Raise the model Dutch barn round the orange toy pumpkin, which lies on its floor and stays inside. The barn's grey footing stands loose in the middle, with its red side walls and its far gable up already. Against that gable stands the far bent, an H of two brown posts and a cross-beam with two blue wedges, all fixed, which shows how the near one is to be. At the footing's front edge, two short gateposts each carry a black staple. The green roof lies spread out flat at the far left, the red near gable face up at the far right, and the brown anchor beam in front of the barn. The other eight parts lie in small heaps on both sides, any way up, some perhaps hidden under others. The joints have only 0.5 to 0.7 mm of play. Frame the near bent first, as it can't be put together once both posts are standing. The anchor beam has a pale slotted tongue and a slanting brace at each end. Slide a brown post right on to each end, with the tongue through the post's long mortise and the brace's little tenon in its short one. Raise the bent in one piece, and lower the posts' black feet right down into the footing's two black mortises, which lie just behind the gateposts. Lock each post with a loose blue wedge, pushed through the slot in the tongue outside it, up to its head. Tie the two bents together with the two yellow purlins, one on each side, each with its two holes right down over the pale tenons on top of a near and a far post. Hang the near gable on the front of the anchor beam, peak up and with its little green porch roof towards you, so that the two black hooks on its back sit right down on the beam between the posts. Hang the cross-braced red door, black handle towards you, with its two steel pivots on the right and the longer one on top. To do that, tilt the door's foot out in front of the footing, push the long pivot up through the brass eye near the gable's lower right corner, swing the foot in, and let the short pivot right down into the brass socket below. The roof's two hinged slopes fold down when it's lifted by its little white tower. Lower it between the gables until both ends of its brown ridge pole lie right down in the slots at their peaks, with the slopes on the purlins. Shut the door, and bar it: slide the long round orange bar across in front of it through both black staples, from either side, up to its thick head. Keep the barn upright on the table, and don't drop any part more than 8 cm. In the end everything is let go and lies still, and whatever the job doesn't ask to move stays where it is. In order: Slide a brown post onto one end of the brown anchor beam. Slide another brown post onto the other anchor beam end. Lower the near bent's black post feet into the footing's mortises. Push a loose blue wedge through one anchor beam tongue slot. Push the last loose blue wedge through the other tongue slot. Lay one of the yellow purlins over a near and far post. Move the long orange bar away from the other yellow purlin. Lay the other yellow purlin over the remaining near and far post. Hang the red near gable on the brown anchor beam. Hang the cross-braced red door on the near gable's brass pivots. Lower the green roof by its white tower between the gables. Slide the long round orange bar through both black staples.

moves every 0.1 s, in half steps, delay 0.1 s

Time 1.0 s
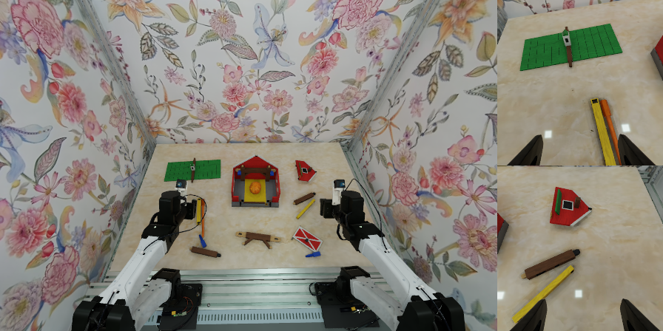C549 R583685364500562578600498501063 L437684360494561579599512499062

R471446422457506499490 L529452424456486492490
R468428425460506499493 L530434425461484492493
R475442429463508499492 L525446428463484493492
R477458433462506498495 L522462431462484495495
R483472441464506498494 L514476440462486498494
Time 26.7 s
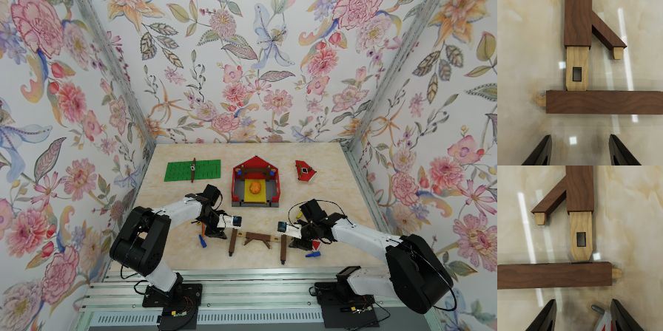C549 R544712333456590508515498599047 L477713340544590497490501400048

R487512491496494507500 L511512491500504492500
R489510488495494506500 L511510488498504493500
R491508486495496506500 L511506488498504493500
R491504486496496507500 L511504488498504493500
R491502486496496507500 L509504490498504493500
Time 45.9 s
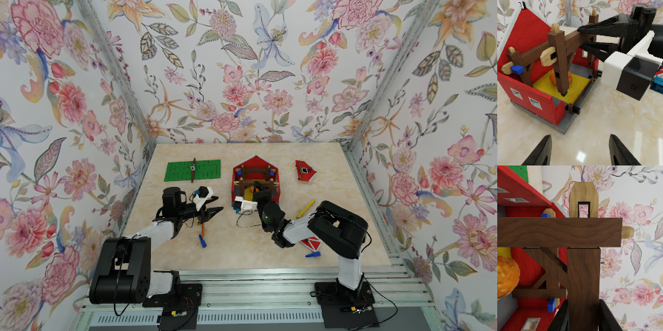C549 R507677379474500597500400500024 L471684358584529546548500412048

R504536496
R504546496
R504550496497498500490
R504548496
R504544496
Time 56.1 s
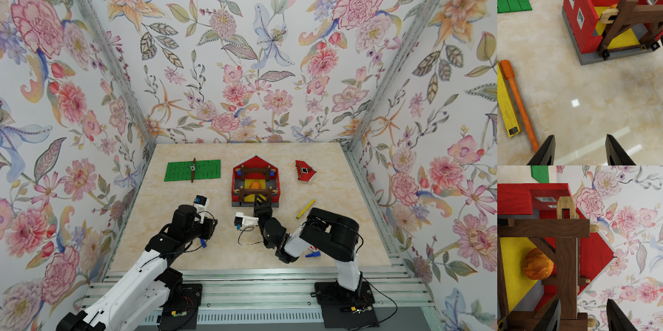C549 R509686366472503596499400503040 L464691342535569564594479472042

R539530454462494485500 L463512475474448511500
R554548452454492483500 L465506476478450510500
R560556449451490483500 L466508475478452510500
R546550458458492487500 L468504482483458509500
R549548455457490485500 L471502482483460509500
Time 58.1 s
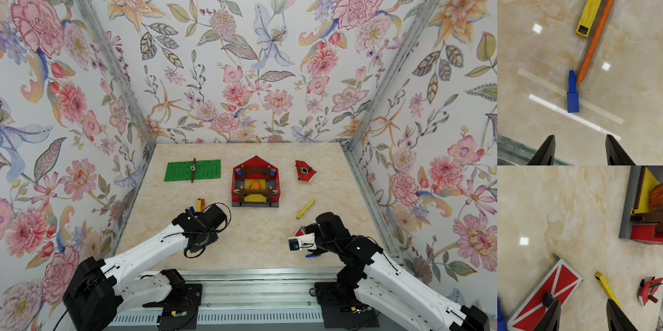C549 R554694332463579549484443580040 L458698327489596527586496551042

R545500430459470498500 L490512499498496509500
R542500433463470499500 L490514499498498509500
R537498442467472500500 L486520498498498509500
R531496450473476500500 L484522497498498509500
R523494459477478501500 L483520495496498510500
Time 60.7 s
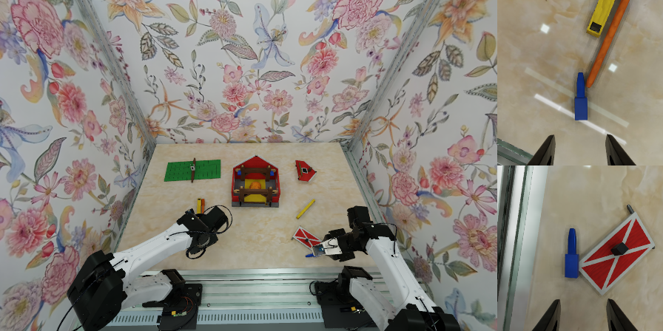C549 R574702321465593515477476594040 L456703326484596525585501552042

R494498492
R497498494
hold
hold
hold
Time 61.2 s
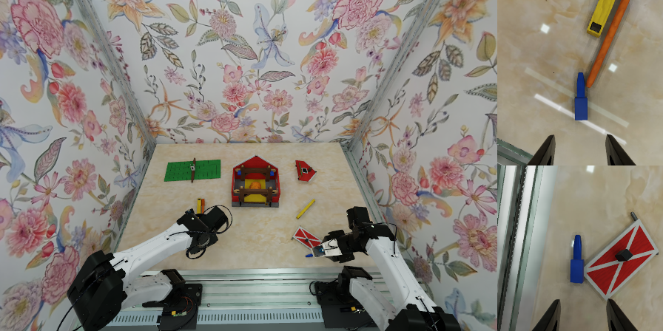C549 R573702319463592512476478594040 L456703326484596525585501552042

hold
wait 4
R498504511507502501500 L506508508503500497500
R495510520514504502500 L509518514504500496500
R491522519514506505496 L509528514504500496500
R489532512510506504500 L508532512
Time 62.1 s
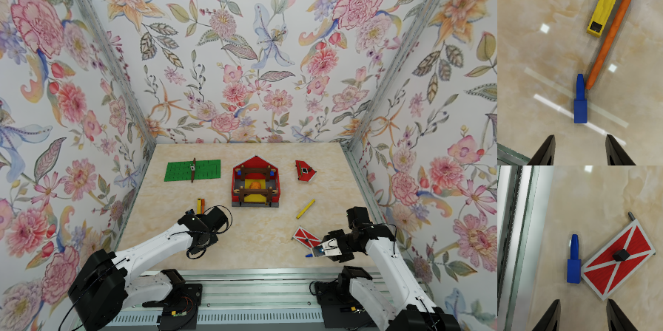C549 R572702320463592515475475594040 L456705327484596525585501553042

R490536505502506504500 L508530512
R492536503497506503500 L506526511503502497500
R496528504497506503500 L508514510
R496524504 L508510510
R496522504499504501500 L506510508
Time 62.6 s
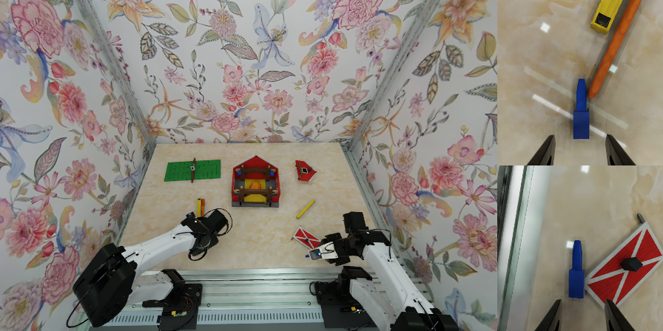C549 R571708320462591517476473593037 L455710327484595525584500554042

R496522502 L503514506
R496522502 L503516506
R497522503 L505514507
R497522503 L505512507
R496522499496504502500 L504512504499504499500
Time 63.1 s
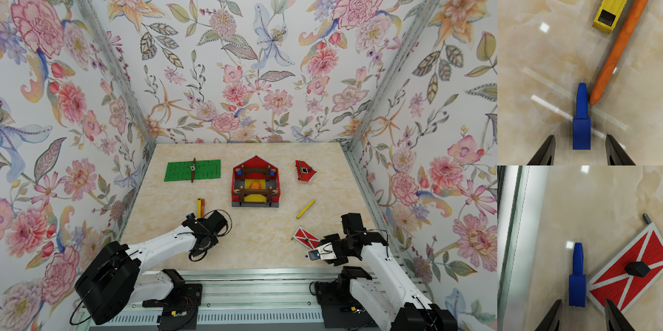C549 R570710320462591517476473593037 L455713328484595525584500555042

R496522496494504500500 L501512501
R497516497 L503508500
R499512499 L504504501
R500510500 L507500501
R501510499 L509500502
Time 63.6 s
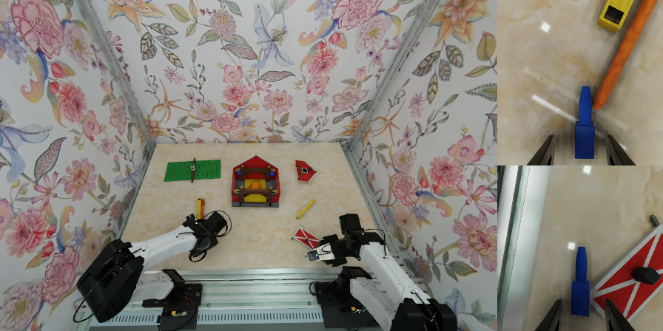C549 R570712320462591515476474594037 L454715328483595524584501555042

R501510499 L507500501
R501510499 L507500501
R501508499 L506500500
R501504499 L506500500
L503500500
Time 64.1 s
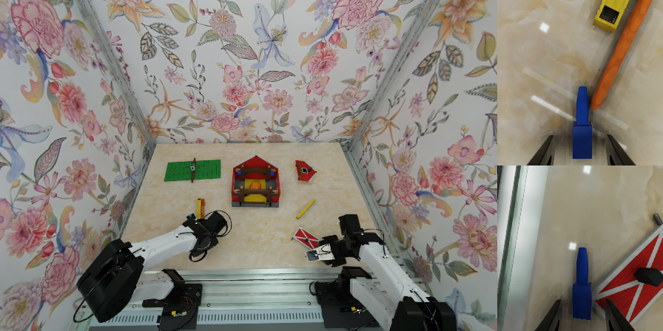C549 R570713320462591515478475594037 L455715328484596525584500554042

hold
hold
hold
hold
R501500501501500499463 L500498500500500500460
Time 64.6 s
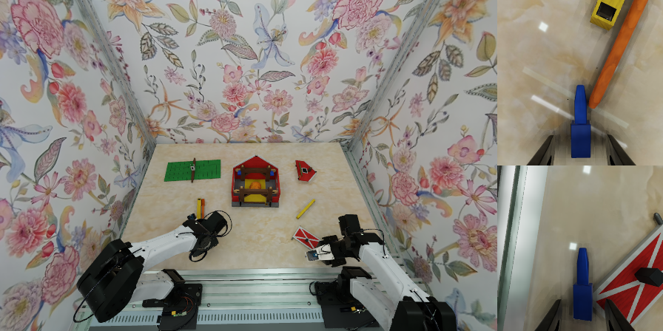C549 R570713320462591515478475594037 L455715328484596524585500553042

R501502499501500499463 L500498500500500500460
R501502499500500500485 L501498501500500500480
R501502499499500499485 L501498501500500500486
R501502499499500499485 L500498500500500500486
L500498500500500500486
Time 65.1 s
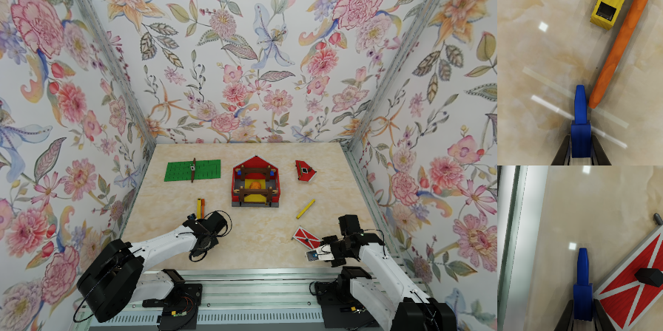C549 R570713320462591515478475594016 L455715328485596524585500553015

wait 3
R501500499
R503488503503500500490 L505486507503500500490
R502474507506500500490 L508474515507500498490
R502464507503502500490 L506468514507500498490
R500454506 L503468508
R494448513500512506490 L501468501504502501490
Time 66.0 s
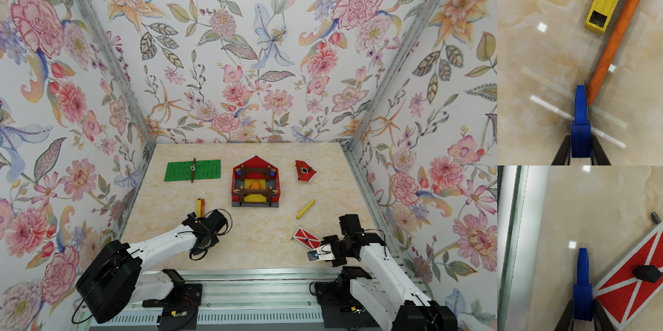C549 R570711320463591516478475594016 L456713329485596525585499553015

R490448518500520508490 L503466500503504503490
R483452531501534514490 L510464509503508506490
R481454542502544515490 L515466519505510507490
R476454551504552520490 L527464533510516507490
R473452559508556521490 L535466542515520508490
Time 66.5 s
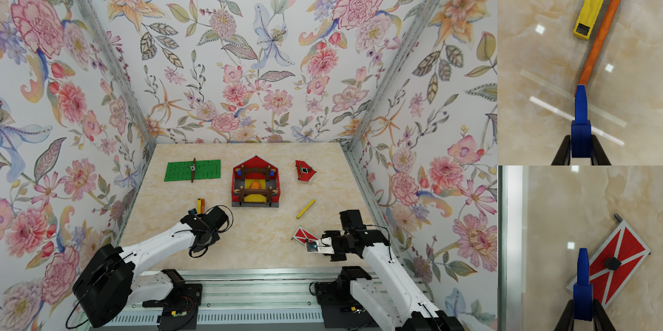C549 R568704323462590521493474596016 L458707330486595527586498550015

R472454561508558524490 L545468552517526508490
R472456561508558524490 L552468558519530509490
R470462560505558524490 L555472561519530509490
R470468557503558524490 L557474562519532509490
R470468557503558524490 L558472564520532507490
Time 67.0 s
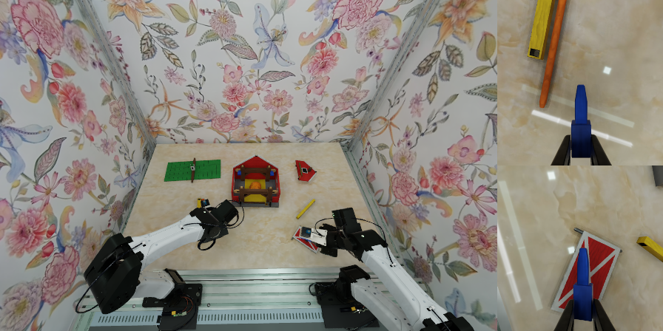C549 R563701330463587533525475594016 L467702337488593534594499535015

R472468558504560525490 L561468566523532507490
R472462561507560525490 L563466565522530506490
R472458564510560525490 L560466562522526506490
R471454565510558525490 L552470555520522505490
R469448567513558525490 L548472549519520503490
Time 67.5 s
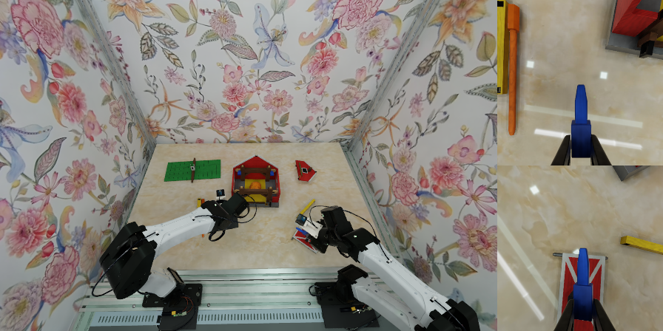C549 R558700335467585541555482582016 L477698347492590543598500518015

R468442571514558526490 L543476545517518502490
R468442571517558526490 L540476542517516502490
R470442570517558526490 L536478541516514501490
R469442567516558528490 L535480539514512502490
R468442565514558526490 L530482538513510501490
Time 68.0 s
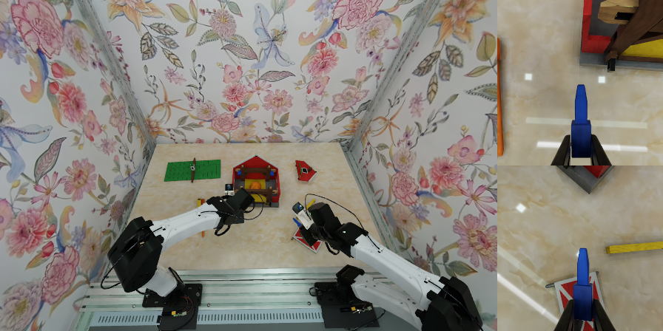C549 R554698342475583549578487561016 L483695352496588548600501507015

R468444565514558526490 L525484538513508501490
R465446563514556526490 L522486536513506501490
R468448560514554526490 L521486533511506499490
R467448557513550525490 L523486531513504498490
R469450553514544523490 L520486532511504497490
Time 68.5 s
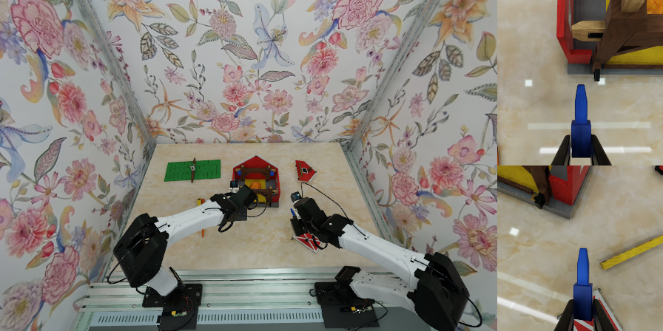C549 R548694349485582556594493535016 L486694356497587550600502502015

R471454547511538521490 L517488532511502497490
R475460542511532518490 L516490530510502498490
R479464538511528515490 L513490531510500498490
R482466532511524512490 L512492532508498497490
R484468529509522511490 L510492531508498497490
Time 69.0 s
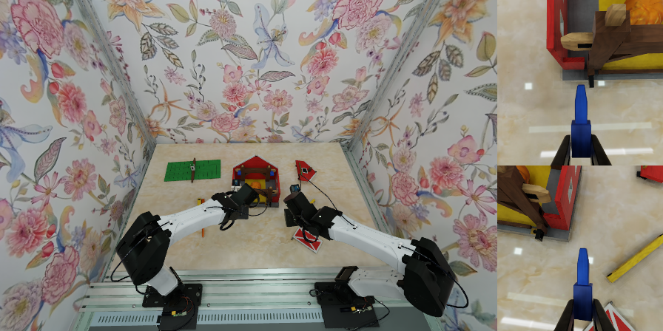C549 R544690354491579560599500516016 L488694358498586551600502500015

R484468529508520510490 L510492531508498497490
R486470528508518510490 L510492531508500497490
R487472526508518510490 L510492531508500497490
R486472525507514507490 L510492528508498497490
R483472525507512507490 L510492525507498495490
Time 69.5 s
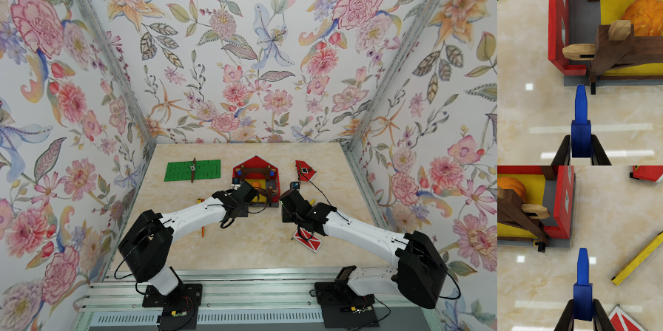C549 R542689357494579561600503506016 L487694360497586551600503500015

R486474522509508505490 L511492524507498495490
R491476519509506505490 L511492521507498495490
R494478516507504504490 L512492519507500495490
R494478516507504504490 L512492519507500495490
R492478517507502504490 L512492519507500495490
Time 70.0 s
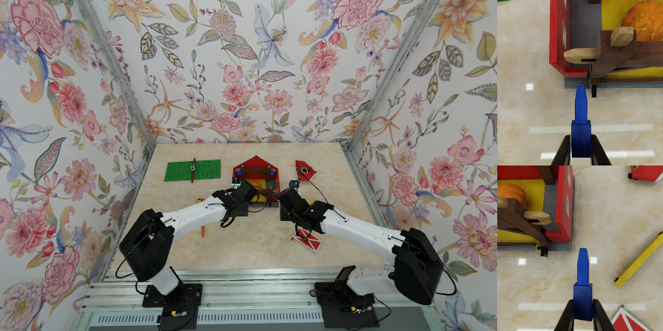C549 R541689357495579561600504503016 L487694361497586551600503500015

R492476517509502505490 L509492517507498495490
R494480516507502504490 L506494511506498497490
R496486513506502503490 L503496506
R496490510
R498494509
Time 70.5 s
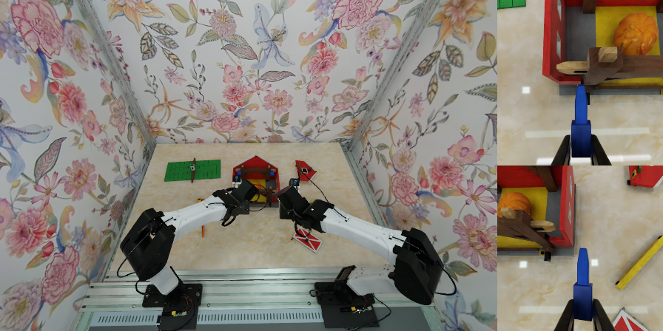C549 R540686359495578563600505502016 L489693363499584554600500500015

R499498504
hold
hold
hold
hold
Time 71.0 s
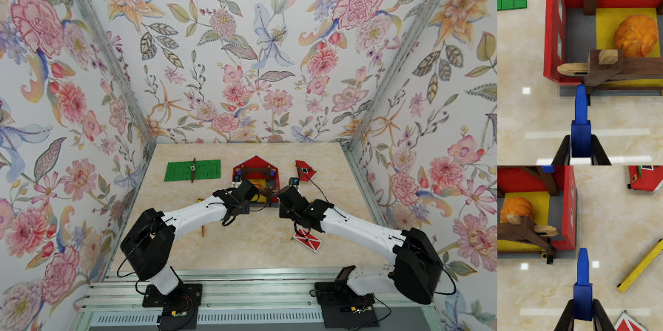C549 R540686359494577564600506502016 L489693363499584554600501501015

hold
L500502503
L502502507
L502502513
L501500514
L499500516
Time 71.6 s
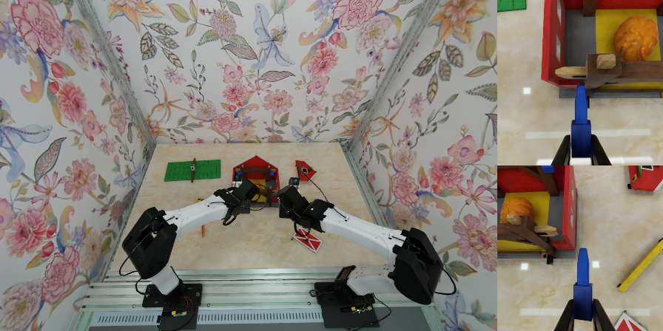C549 R540686359494577564600506502016 L489694364498584554600501501015

L499500516
L501502511
L500504508
L502506504
L502506504
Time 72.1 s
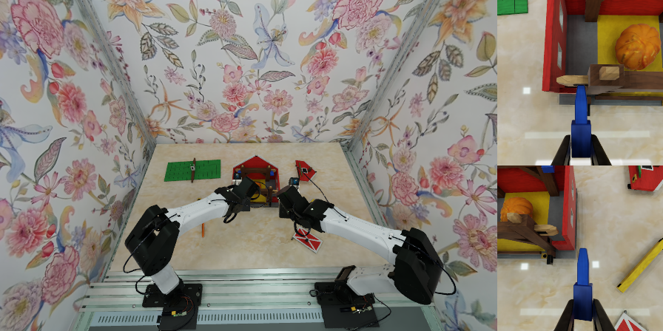C549 R540686359494577564600506502016 L489694366498584554600501503015

L500506503
L499508501
L499510499
L497512497496504502490
L494512492492504503490
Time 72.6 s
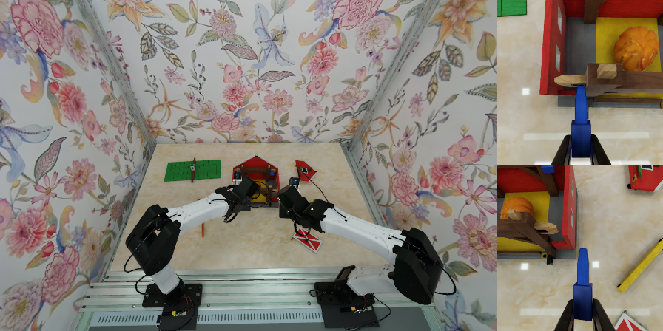C549 R540686359494577564600506502016 L489694367498583555600500503015

L492514490486504504490
L492510490485504502490
L494506492483504501490
L495506490482506502490
L495506488482506502490
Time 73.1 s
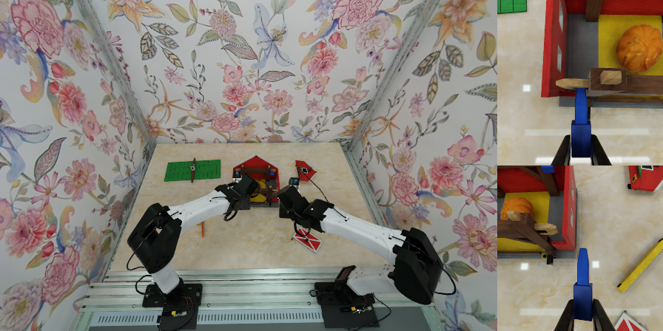C549 R540686359494577564600506502016 L489694367498586552600501503015

L495506488479506502490
L494506486477506501490
L494504489475506501490
L492502490475506501490
L494502495480504501490
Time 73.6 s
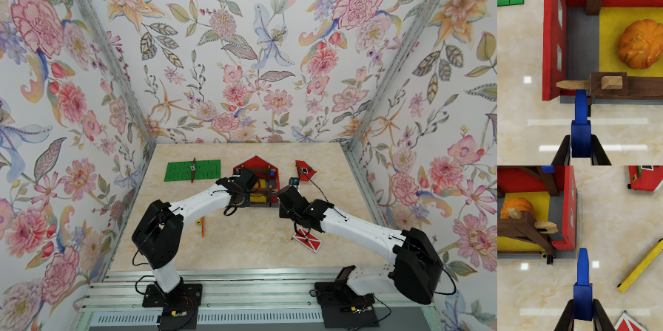C549 R540686359494577564600506502016 L489693368497590544600502502015

L496502499484504499490
L497500503490502499490
L499498507494502497490
L499500507
L499500507
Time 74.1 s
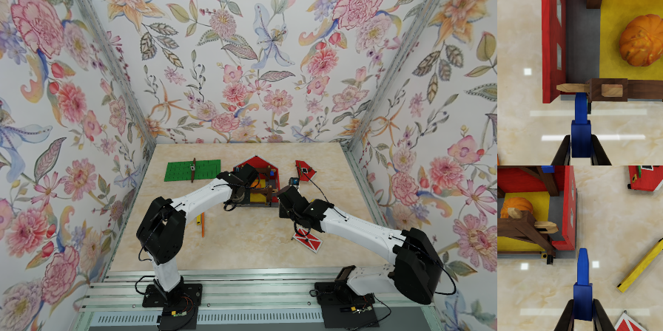C549 R540686359494577564600506502016 L489692368498593538600502502015

L497500506
L499500507
L497500506
L497500506
L497500506
L499500504
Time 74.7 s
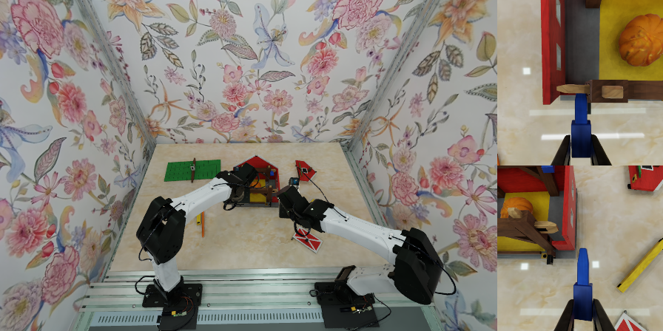C549 R540686359494577564600506502016 L489692368498593537600501501015

L499500504
L499502504
L499500504
L499502501493500502490
L496502499485500502490
L495500506485500502490
